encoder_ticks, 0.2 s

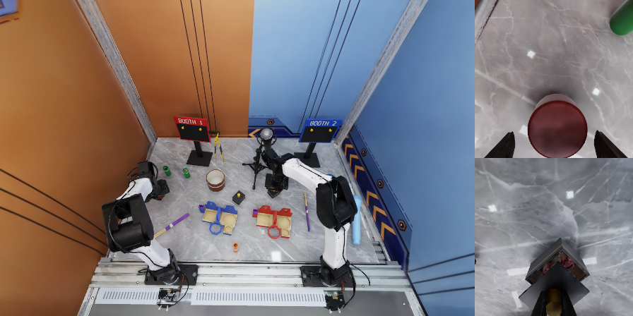R joints 28 116 90 -60 4 37, 358 -129 59, 10 -2 -99, -17 -99 1, 13. L joints 19 95 57 -30 -4 -10, 337 438 48, 33 19 -93, 50 -87 0, 72. Camera -122 41 892, 63 1 -78, 1 -100 -1
2364,3366,3067,1368,2090,2473,13,2266,3132,2695,1705,2000,1934,72

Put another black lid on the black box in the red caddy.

2357,3374,3072,1373,2089,2472,5,2266,3132,2695,1705,2000,1934,71
